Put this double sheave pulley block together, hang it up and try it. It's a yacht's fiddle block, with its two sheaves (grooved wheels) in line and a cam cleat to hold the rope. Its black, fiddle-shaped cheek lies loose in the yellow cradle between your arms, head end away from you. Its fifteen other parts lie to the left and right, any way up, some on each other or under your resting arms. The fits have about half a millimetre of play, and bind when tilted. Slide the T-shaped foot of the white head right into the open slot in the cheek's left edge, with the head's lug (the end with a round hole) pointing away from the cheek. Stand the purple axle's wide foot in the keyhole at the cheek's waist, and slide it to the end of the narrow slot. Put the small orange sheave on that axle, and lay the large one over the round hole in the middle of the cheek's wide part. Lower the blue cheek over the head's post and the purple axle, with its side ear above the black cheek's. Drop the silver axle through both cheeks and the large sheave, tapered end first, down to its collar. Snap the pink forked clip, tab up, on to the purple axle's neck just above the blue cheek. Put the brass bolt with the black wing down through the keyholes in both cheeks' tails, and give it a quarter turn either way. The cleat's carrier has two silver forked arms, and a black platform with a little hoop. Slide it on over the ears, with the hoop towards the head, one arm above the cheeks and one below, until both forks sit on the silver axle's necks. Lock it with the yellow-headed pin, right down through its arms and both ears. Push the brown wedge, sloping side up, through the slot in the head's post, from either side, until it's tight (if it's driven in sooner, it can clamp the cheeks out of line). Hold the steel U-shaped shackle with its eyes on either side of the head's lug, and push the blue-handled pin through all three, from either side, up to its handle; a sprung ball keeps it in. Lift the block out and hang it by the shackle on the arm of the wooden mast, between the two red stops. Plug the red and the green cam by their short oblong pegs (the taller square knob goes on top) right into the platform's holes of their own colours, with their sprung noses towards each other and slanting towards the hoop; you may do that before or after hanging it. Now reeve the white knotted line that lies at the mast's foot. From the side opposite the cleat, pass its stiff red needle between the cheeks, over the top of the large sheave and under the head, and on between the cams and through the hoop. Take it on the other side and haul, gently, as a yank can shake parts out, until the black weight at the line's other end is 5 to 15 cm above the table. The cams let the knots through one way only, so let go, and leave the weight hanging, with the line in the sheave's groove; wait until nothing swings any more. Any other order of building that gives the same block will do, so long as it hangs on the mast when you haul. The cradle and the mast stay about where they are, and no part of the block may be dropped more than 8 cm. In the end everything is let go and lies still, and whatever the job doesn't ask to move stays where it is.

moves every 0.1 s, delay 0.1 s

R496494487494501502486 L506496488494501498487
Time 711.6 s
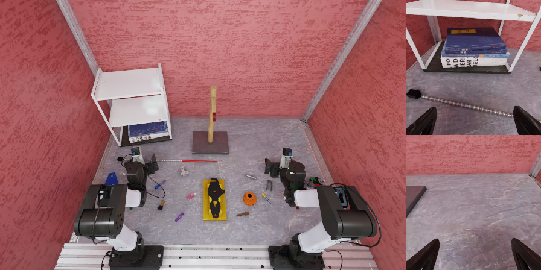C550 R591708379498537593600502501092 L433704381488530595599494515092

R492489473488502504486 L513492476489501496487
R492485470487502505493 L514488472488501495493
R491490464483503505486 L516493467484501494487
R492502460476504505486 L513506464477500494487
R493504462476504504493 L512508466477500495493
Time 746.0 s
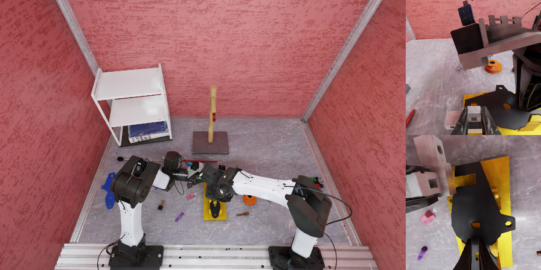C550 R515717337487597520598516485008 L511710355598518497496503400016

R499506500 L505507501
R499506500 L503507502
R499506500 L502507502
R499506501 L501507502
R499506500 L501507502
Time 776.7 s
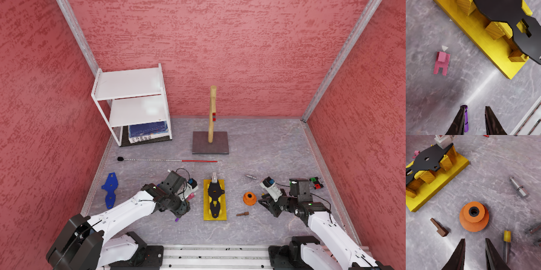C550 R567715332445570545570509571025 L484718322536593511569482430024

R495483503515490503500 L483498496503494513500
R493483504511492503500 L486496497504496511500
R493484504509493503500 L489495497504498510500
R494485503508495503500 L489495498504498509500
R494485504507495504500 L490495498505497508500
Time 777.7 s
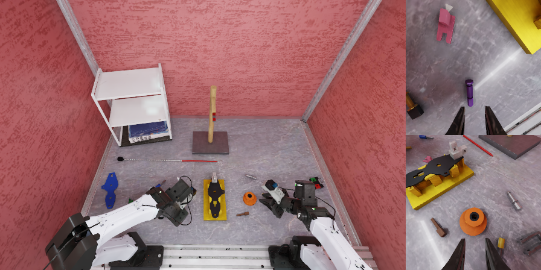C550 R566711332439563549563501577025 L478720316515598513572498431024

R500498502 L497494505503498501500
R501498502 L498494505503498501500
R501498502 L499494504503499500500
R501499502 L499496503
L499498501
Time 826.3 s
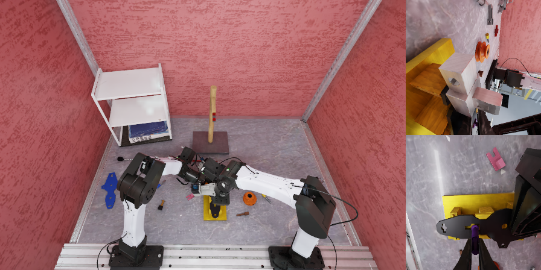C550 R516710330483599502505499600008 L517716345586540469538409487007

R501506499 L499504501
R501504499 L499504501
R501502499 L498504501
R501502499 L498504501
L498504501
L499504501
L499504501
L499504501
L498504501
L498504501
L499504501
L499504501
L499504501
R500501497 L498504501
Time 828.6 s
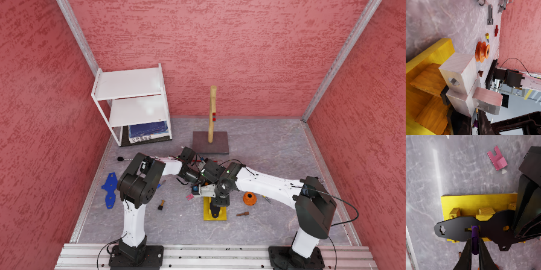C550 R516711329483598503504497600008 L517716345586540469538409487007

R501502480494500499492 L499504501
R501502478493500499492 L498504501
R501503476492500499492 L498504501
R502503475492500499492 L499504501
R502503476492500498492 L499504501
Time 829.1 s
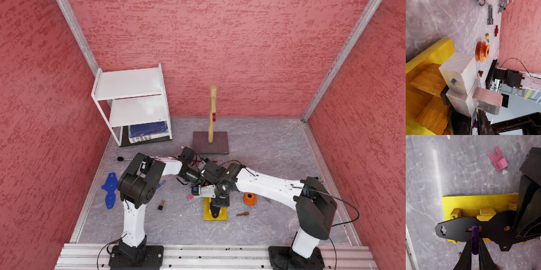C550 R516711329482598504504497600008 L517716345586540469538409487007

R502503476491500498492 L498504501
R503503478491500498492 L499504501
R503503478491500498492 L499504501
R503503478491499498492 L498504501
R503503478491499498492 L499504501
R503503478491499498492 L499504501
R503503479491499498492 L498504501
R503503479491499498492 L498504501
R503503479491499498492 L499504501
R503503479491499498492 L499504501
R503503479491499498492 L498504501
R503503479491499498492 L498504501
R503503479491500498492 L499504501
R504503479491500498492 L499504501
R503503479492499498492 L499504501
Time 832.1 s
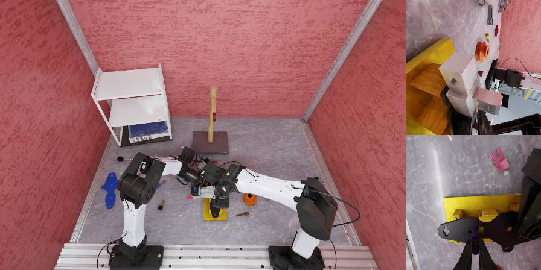C550 R515711328482598504504497600008 L517716345586540469538409487007

R501501495 L499504501
R502501495 L499504501
R502501495 L498504501
R502501494 L498504501
R502501494 L498504501
R503501494 L499504501
R502501494 L498504501
R502501494 L498504501
R503501494 L499504501
R502501494 L498504501
R502501494 L499504501
R503501494 L499504501
R503501494 L498504501
R503501494 L498504501
R503501494 L499504501
R503501494497499499492 L499504501
R503501494497499499492 L498504501
R503501497 L498504501
R503501500498500499492 L498504501
R503500501 L499504501
R502500503 L499504501
R502500505 L498504501
R502500506498501500492 L498504501
R502500506 L499504501
R502500506 L499504501
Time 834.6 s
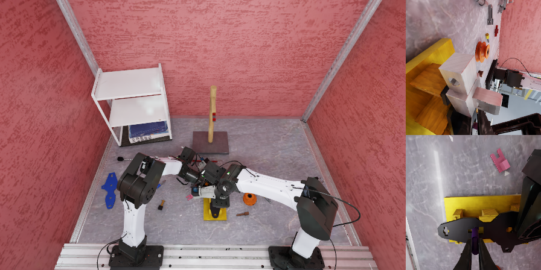C550 R515711328481598503503498600008 L517716345586540469538409487007

R502500506 L498504501
R502500506 L498504501
R501500505 L499504501
R501500505 L499504501
R501500504 L498504501
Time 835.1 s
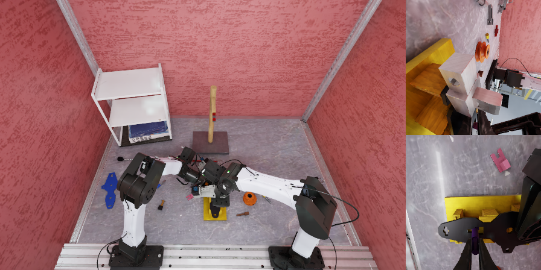C550 R515711328481598501504500600008 L517716345586540469538409487007

R501500503 L498504501
R501500503 L498504501
R501500503 L499504501
R501500503 L498504501
R500500503 L498504501
R500500503 L499504501
R500500503 L499504501
R501500503 L499504501
R501500503 L498504501
R500500502 L498504501
R500500502 L498504501
L499504501
R500500502 L499504501
R500500503502500500492 L498504501
R500500504503501499492 L498504501
R501500505503501499492 L499504501
R501499506504501499492 L498504501
R501499507504502499492 L498504501
R501499507504502499492 L498504501
R501499507504502499492 L498504501
R501499507504502499492 L498504501
R501499507504502499492 L499504501
R501499507504501499492 L499504501
R501499507504501499492 L498504501
R501499507504501499492 L498504501
R501499507504501499492 L499504501
R501499507504501499492 L499504501
R501499507504501499492 L498504501
R501499506503501499492 L498504501
R500499506503501499492 L499504501
R500500505 L499504501
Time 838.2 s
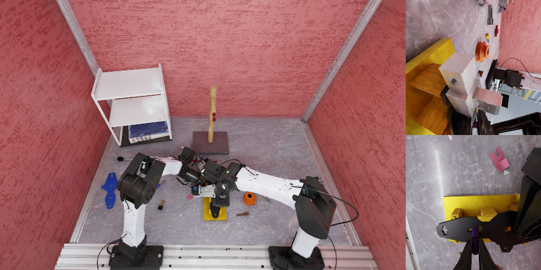C550 R516711329483598503504498600008 L517716345586540469538409487007

R499499503 L498504501
R498499501 L498504501
R497499500 L498504501
R497500500 L499504501
R497499500 L499504501
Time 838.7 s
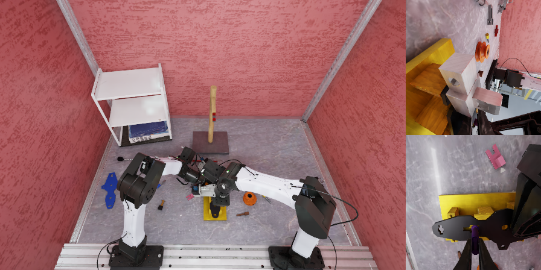C550 R516711330484599504504497600008 L517716345586540469538409487007

R498500500 L498504501
L498504501
R498500499 L498504501
R499500498499500501492 L498504501
R499500498 L498504501
R499500497498501501492 L498504501
R498500497497501501492 L498504501
R498500496497501501492 L499504501
R498500496497500501492 L499504501
R498500496497500502492 L498504501
R498500496497500502492 L498504501
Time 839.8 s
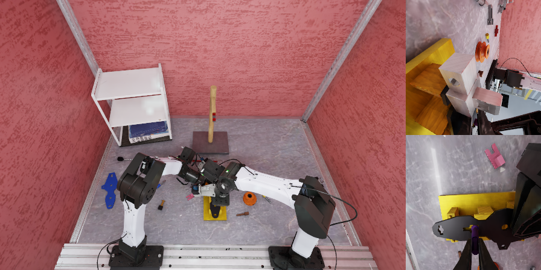C550 R516711330484599504506497600008 L517716345586540469538409487007

R498500496497500502492 L499504501
R498500496 L499504501
R498500496 L498504501
R498500496 L499504501
R499500497 L498504501
R499500497 L498504501
R499500497 L499504501
R499500497 L499504501
R499500497 L498504501
R499500497 L498504501
R499500497 L499504501
R499500497 L499504501
R499500497 L498504501
R500500498 L498504501
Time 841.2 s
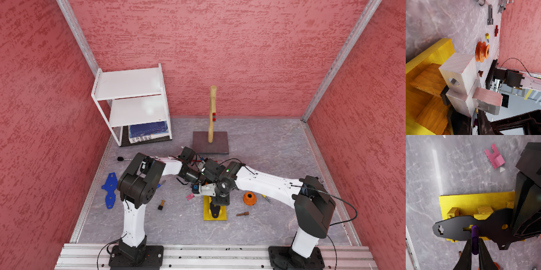C550 R516711330483599503506498600008 L517716345586540469538409487007

L498504501
L498504501
L498504501
R500500498 L499504501
R499500497500499500492 L499504501
R498500496 L498504501
R498500496500498500492 L498504501
R497500495 L498504501
R497500495500497500492 L498504501
R497500495 L499504501
R497500495 L498504501
R497500495 L498504501
R497500495 L498504501
R497500495 L498504501
R497500495 L499504501
R497500495 L499504501
R497500495 L498504501
R497500495 L498504501
R497500495 L498504501
R497500495 L499504501
R497500495 L498504501
R497500495 L498504501
R498500495 L499504501
R498500496 L499504501
R499500497 L498504501
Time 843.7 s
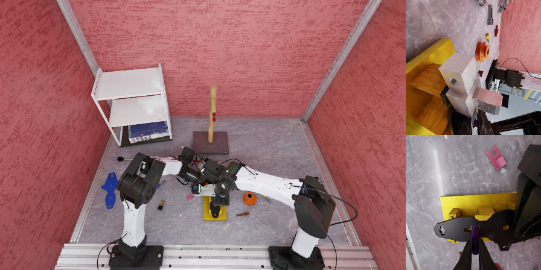C550 R516711329483599502505498600008 L517716345586540469538409487007

R499500497 L498504501
L499504501
L499504501
L498504501
L498504501
R501500500 L498504501
R502500500499501501492 L499504501
R501500498499500501492 L498504501
R500500496 L498504501
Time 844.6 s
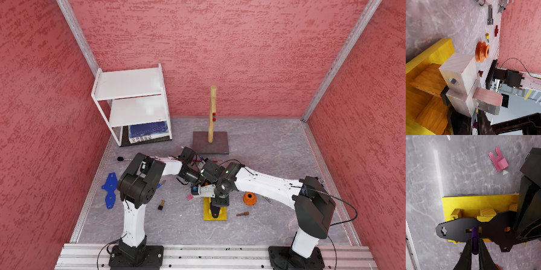C550 R515711329482598503504498600008 L517716345586540469538409487007

R499500496 L498504501
R499500495498499501492 L499504501
R500500494 L498504501
R500500493 L498504501
R500500493 L499504501
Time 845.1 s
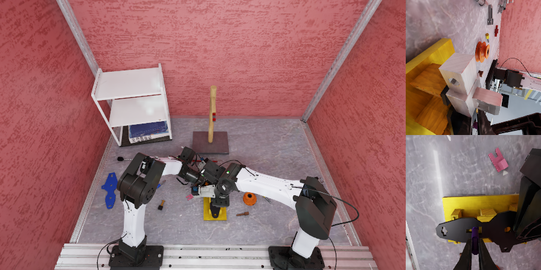C550 R515711329482598503504498600008 L517716345586540469538409487007

R500500494 L498504501
R500500494 L498504501
R500500494 L499504501
R500500494 L499504501
R500500494 L498504501
R500500494 L498504501
R500500494 L499504501
R500500494 L499504501
R500500494 L498504501
R500500494 L498504501
R500500494 L498504501
R500500494 L499504501
R501500495 L499504501
R502501497497500500492 L498504501
R503501496496500500492 L498504501
R503501496496500499492 L499504501
R503501496495500499492 L499504501
R504501496495500499492 L498504501
R504502496495501498492 L498504501
R504502496494501498492 L499504501
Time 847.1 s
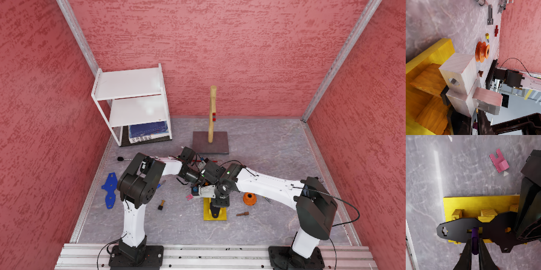C550 R515711329481598503503498600008 L517716345586540469538409487007

R504502496495500498492 L498504501
R504502496496500497492 L498504501
R504502496497500497492 L498504501
R504502496497500497492 L499504501
R504502496 L499504501
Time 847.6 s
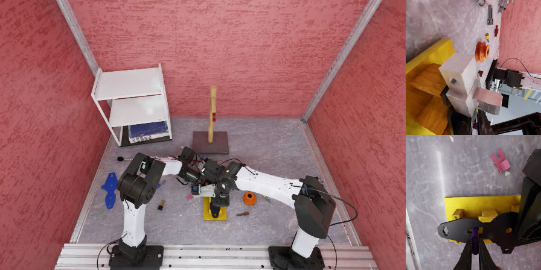C550 R515711328481598499503501600008 L517716345586540469538409487007

R504502497 L498504501
R504502498 L498504501
R504502498 L498504501
R504502498 L499504501
R504502498 L498504501
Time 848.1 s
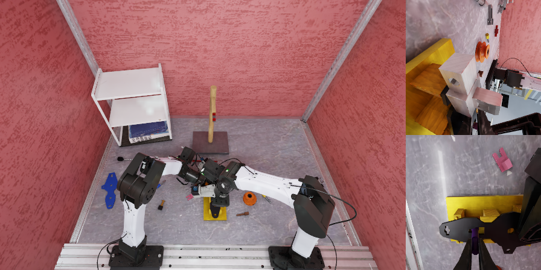C550 R515711328482598498503502600008 L517716345586540469538409487007

R504502499 L498504501
R503502499 L499504501
R503502499 L499504501
R503502499 L498504501
R503502499 L498504501
R503502499 L498504501
R503502499 L499504501
R502501497 L499504501
R501501494501500499492 L498504501
R501501493 L498504501
R501501491501501499492 L498504501
R501501490 L498504501
R500501489501502500492 L499504501
R500502490 L498504501
R500502492 L498504501
R501502491500501500492 L499504501
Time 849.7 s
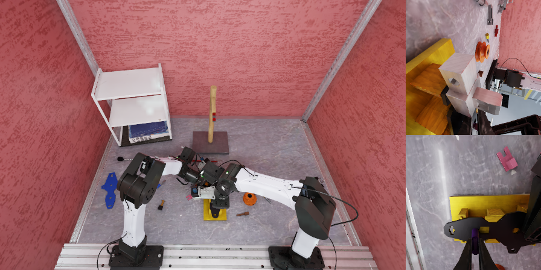C550 R515711326482598499504502600008 L517716345586540469538409487007

R501502490 L498504501
R501502490 L498504501
R501502490 L498504501
R501502490 L499504501
R501502490 L499504501
R501502490 L498504501
R501502490 L498504501
R501502490 L498504501
R501502490 L499504501
R501502490 L498504501
R501502490 L498504501
R501502490 L499504501
R501502490 L499504501
R501502490 L498504501
R500501495 L498504501
R500500499 L499504501
L498504501
L498504501
L499504501
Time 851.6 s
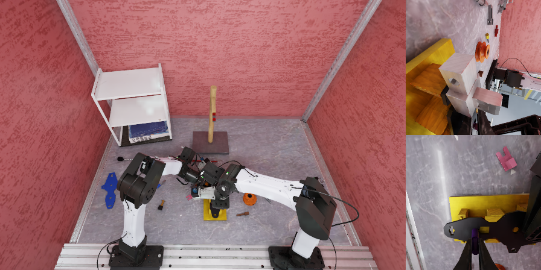C550 R515711326483598499504501600008 L517716345586540469538409487007

L498504501
R500500499500500500514 L498504501
R499500499500500500508 L499504501
R499500499500500500506 L498504501
R497496505504501502500 L498504501
R497496505504500502500 L498504501
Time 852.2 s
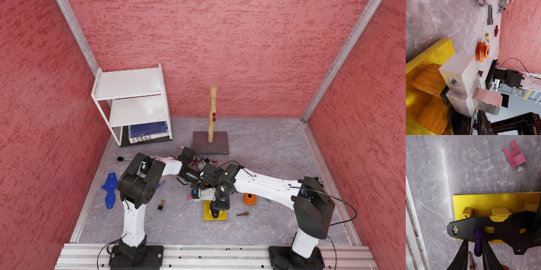C550 R516713325484599496504505600017 L517716345586540469538408487007

R497496505504500502500 L498504501
R497496505504500502500 L498504501
R498491506503501502500 L498504501
R500486507503501502500 L499504501
R501479507503501502500 L499492501501500501500
R502472507503501502500 L499480501502500499500
R509466509503505501500 L494477500509503497500
R515461511503509501500 L490474498517505494500
R513466512503509502500 L486474495523507491500
R506474512504507503500 L485474491526509488500
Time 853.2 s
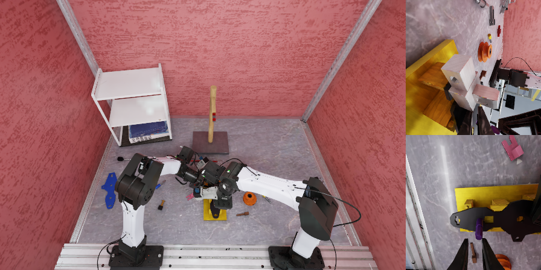C550 R520708323487599495507506600017 L515716346585545472540411479007

R498482516505505504500 L487474488528511486500
R493484518506504505500 L489473488529513485500
R502488523507511505500 L489473488529513485500
R511492529507519503500 L490470489530514484500
R521497530506524502500 L492466490532514482500
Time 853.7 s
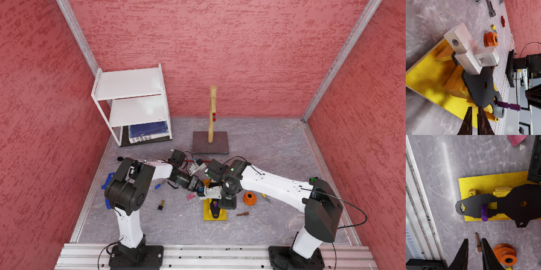C550 R523706323489599493513508599017 L506718343584550479535420451007

R527503527505526499500 L494465491533514481500
R529507525505527498520 L494468491533514481500
R528507526506527497520 L495471492534515482500
R528506527507527497531 L495473492535515482500
R527505528507527497521 L496474492535515482500
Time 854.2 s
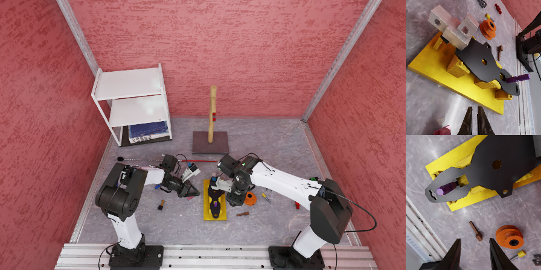C550 R535709328492599493544510590040 L498720340585551485524438425007

R528505528507527497511 L496476493535514483500
R528506527507527497500 L496477494536514483500
R519503523508520498500 L501473497529512484500
R517502523508518498500 L502473499527511485500
R516501523508517498500 L503472500526511485500
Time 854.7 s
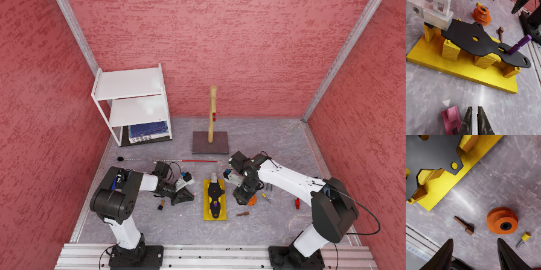C550 R546712332496600493569508572056 L492724336585551491513463408007

R517502523508517498500 L502474498525510485500
R514501521508513498500 L505472498520509486500
R512501519508511498500 L506471499518508486500
R510500519508509499500 L507470500517508486500
R512501519508510498500 L506471499516508486500
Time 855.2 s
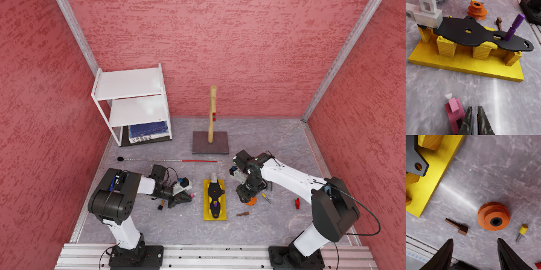C550 R551714334497600493580506559056 L489726336586551496506482402007

R512500519508509498500 L506472498516508486500
R511500519508509498500 L506472498515508487500
R511500519508509498500 L506472498515507487500
R510500518508508498500 L507471499514507487500
R508500517507506498500 L509470500511506486500
